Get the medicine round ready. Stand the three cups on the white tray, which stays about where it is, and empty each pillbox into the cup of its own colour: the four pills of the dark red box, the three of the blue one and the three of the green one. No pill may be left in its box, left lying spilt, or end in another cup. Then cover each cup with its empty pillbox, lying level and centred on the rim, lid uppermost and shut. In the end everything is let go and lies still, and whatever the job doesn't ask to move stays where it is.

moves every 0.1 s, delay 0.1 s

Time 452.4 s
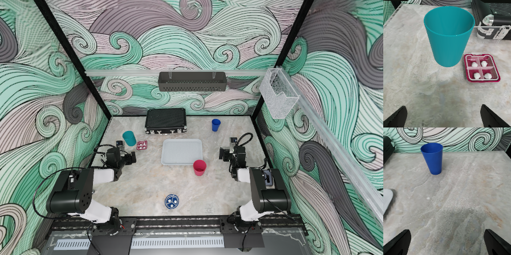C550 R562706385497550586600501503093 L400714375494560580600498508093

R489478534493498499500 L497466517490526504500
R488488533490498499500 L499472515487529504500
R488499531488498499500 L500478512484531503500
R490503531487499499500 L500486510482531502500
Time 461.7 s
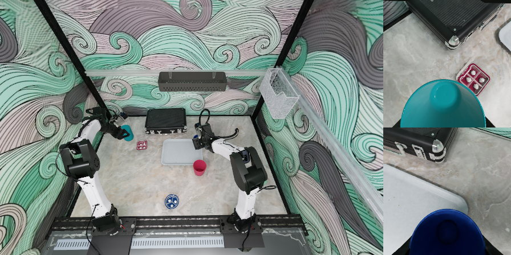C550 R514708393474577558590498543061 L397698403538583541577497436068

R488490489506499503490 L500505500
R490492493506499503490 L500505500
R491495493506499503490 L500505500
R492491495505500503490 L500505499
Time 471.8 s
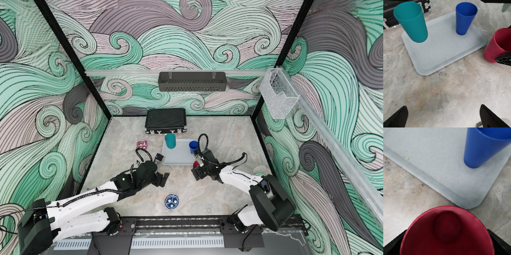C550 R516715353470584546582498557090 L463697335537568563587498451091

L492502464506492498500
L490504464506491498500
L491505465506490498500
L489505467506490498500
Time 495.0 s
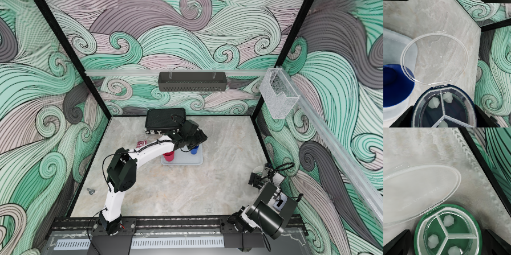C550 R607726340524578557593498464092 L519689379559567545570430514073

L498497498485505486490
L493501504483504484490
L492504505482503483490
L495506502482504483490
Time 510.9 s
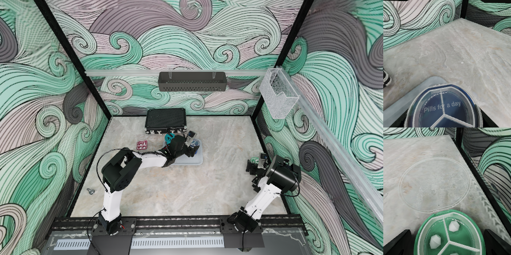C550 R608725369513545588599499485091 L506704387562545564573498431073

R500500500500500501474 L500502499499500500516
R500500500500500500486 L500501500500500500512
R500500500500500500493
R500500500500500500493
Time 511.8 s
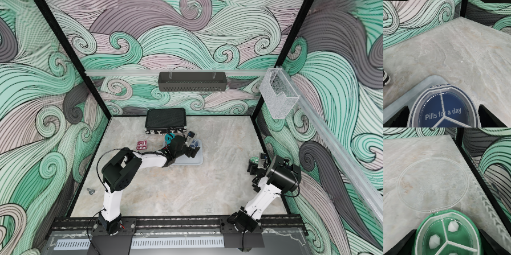C550 R608724368513546588599500485074 L506706386561547563573498431087

R496458502500496496490 L473472472501499499500
R492460502499492494490 L472463472502498498500
R482468505498488491490 L470463472501497499500
R475473507497485489490 L468471472499495501500
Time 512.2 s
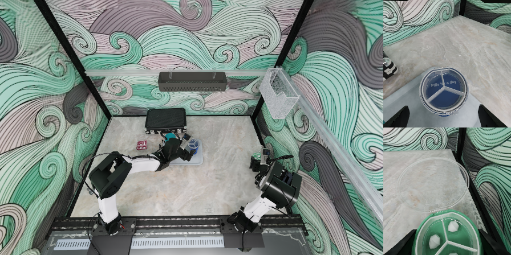C550 R607710369512542590599493490074 L498697378562546564573498431088

R466477510497484488490 L465480472497494502500
R462476512498483487490 L463486471496494503500
R461476514499485487490 L461488471496494503500
R463476514500487487490 L460488472496494503500
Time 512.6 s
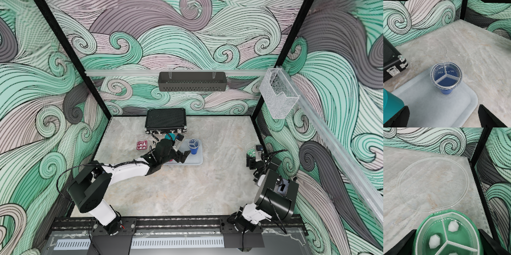C550 R594704372500543590598483508074 L489690370559548565574498433088

R464477514500490488490 L459489472497493503500
R466478514500492488490 L457490473497493503500
R467478515501494488490 L457492473496493503500
R468478515501495488490 L456494473496493503500
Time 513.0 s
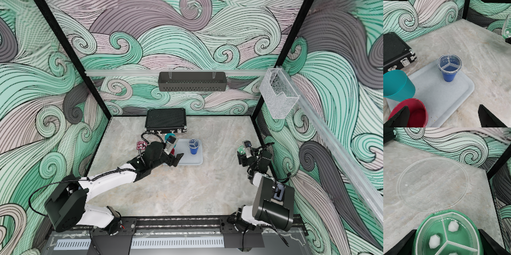C550 R580700376491544589594473523074 L479683361557549566577498436088

R468478515502495489490 L457495473496494504500
R469477516502496489490 L457497472495494504500
R469476516503496489490 L457498472495494504500
R469476517503497489490 L457500471495494504500
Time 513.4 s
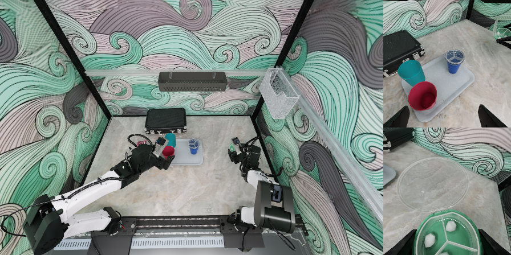C550 R566697380486546588588466532074 L468677354554549568579497439088

R469476516503497490490 L457502470494494505500
R468476517503497490490 L458502470494495505500
R468478517503497491490 L458503470493495505500
R467482517502497491490 L459503470493495505500
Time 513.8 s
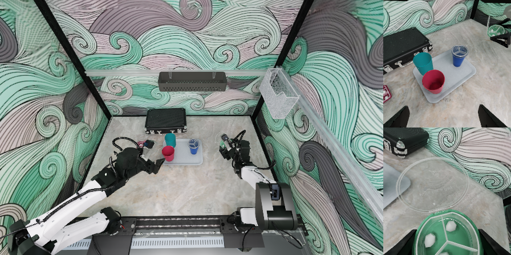C550 R552692384481545587581458540074 L457672346550551570582497443088

R467485516502497491490 L460501470494495505500
R467485516502497490490 L462498469494496505500
R467483517502497491490 L464494470495496504500
R466482518503497491490 L466492471495496504500
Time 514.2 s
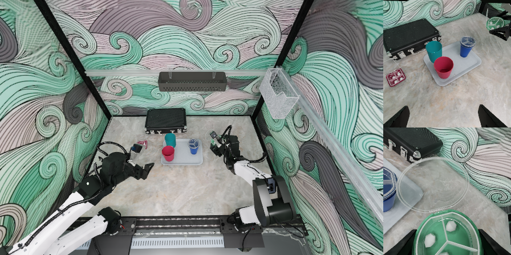C550 R539690388477547585574452547074 L445670338544555571586497449088

R465482517503497491490 L473496476495497504500
R465483516502497491490 L480500481495497504500
R465484516502497491490 L489504487495499504500
R465484517502496491490 L493503490497500503500
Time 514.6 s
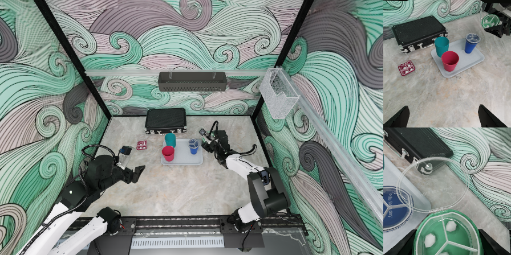C550 R525687392474549583566446552074 L438668333540558571588497453088

R464485516503496491490 L495500494
R464485515502496490490 L496499496
R463485515502495490490 L497498497
R463485515502495490490 L497498497
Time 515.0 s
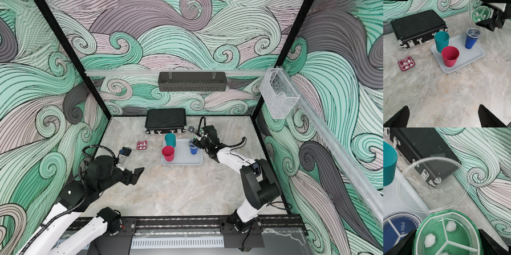C550 R512685397471550581557441557074 L438668332539560569588497453088

R463486515503494490490 L497497498
R463488514502494490490 L498497498
R462488514502493489490 L499498499
R462488514502493489490
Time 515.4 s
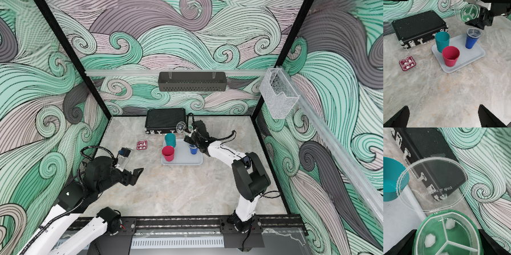C550 R498683401467552579546436562074 L437668331539560570588498453088

R462488513502492488490
R464490512502492488490
R475492508501494490490
R480494506501494489490
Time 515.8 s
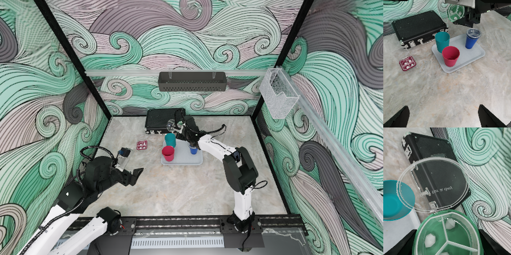C550 R485681406464554576534432565074 L437668331539560570588498453088

R482495505501494489490
R481493506501493490490
R482494504501494491490
R485495502501493491490
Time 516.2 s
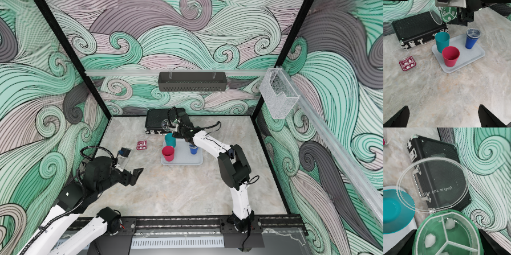C550 R479681408463557573523429567074 L437668331539560570588498453088

R488495501501494491490
R489495501501493492490
R488495500501493493490
R487495500501493493490
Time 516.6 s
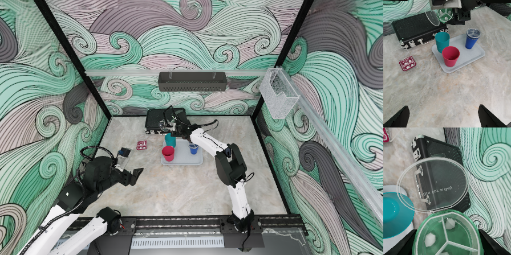C550 R477681409463560571514428567074 L437668331539560570588498453088

R489495499500494495490
R490495498500494495490
R491495498500493494490
R492494498501495495490
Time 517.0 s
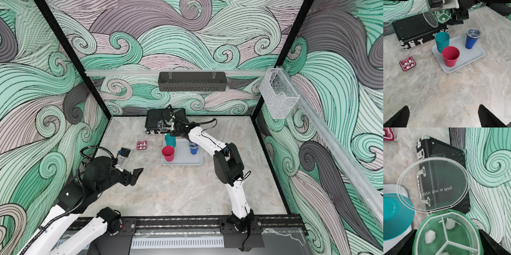C550 R475682409463562569506427568074 L437668331539560570588498453088

R493495498501496497490
R495496497
R495495497
R495495498
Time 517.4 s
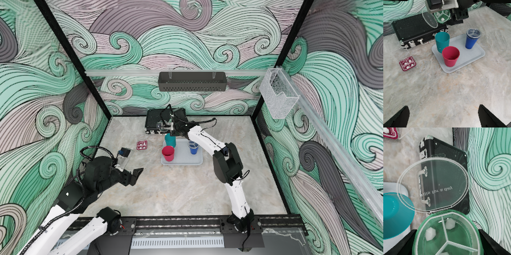C550 R474682409462562568503427568074 L437668331539560570588498453088

R495494498
R496494499
R497495499
R499498500
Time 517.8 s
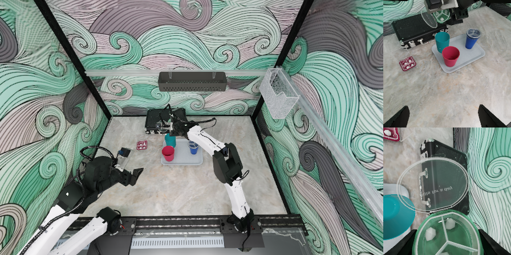C550 R473680409461562568502427568074 L437668331539560570588498453088

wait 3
R504499503504503496490
R508498505507505492490
R508501505510506488490
R507503504513506485490
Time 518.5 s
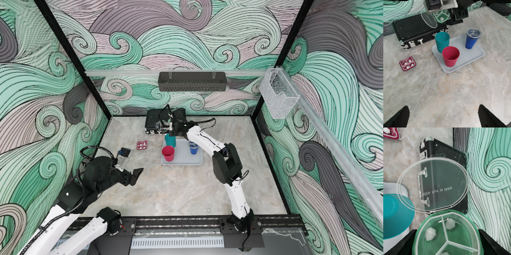C550 R473680409466562571499424565074 L437668331539560570588498453088

R505508502514506482490
R505513500514507480490
R505513499514507479490
R506512500514507480490
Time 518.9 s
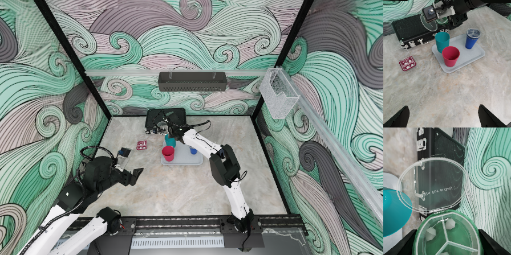C550 R471682407477557579487418556074 L437668331539560570588498453088

R508509502514507481490
R511505504513507481490
R512502505513507482490
R512500505513507482490
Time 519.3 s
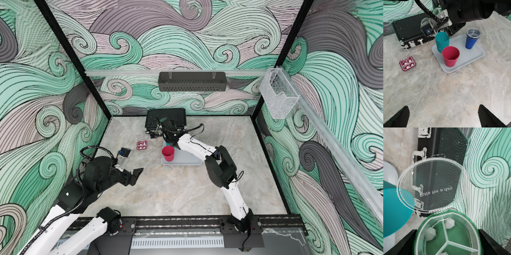C550 R471683407488551585474415546074 L437668331539560570588498453088

R511500504513507482490
R510502503513507482490
R510502502512507482490
R511501502512507482490
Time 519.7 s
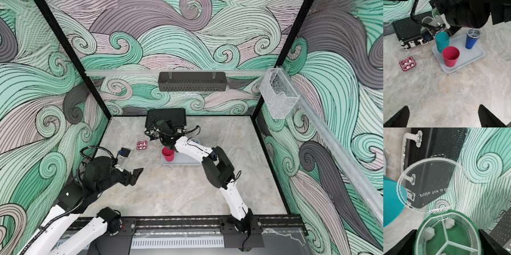C550 R471682407498541591461416537074 L437667331539560570588498453088

R511499502512508482490
R512497502512508482490
R511497501512508482490
R511497500511507482490
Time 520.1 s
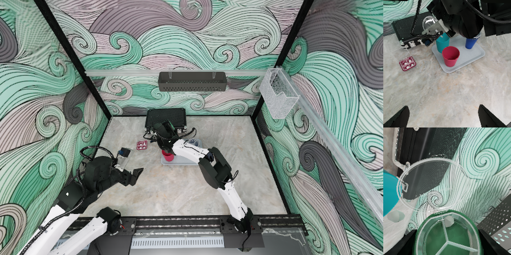C550 R471680408506531595449419530074 L437667331539560570588498453088

R511499499510507483490
R510502499509507484490
R510505499506506487490
R509508498504505490490
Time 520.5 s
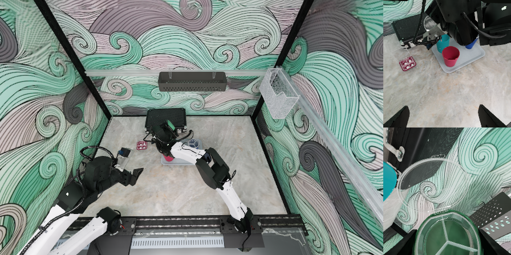C550 R471680408512522597439425525074 L437667331539560570588498453088

R508504498502504496490
R506500498501503502490
R503490498499501510490
R501480497498500517490
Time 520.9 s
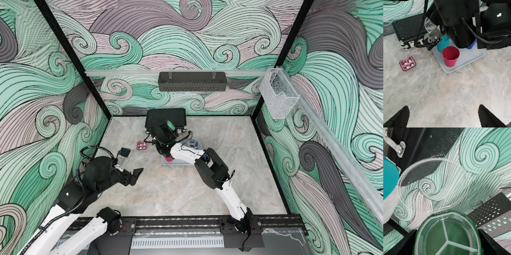C550 R472680408513521597438425525074 L437667331539560570588498453088

R500479497495498522490
R499476497493497526490
R500477496491496528490
R502478497490496529490
